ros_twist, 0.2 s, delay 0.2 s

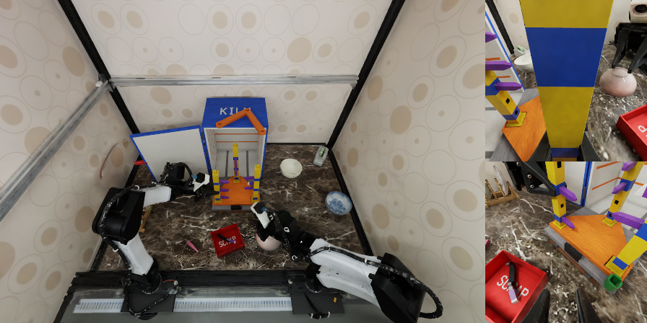R 210 -80 126, 60 67 -43, 75 -67 0, 25. L 329 76 147, 4 -97 -22, -99 -2 -11, 22. Camera -145 -36 907, 64 0 -77, -1 -100 0

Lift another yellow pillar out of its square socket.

right_twist: {linear: {x: 0.000, y: 0.000, z: 0.000}, angular: {x: 0.00, y: 0.00, z: 0.00}}
right_gripper: {position: 0.026}
left_twist: {linear: {x: 0.023, y: 0.016, z: -0.002}, angular: {x: -0.10, y: 0.11, z: -0.02}}
left_gripper: {position: 0.000}
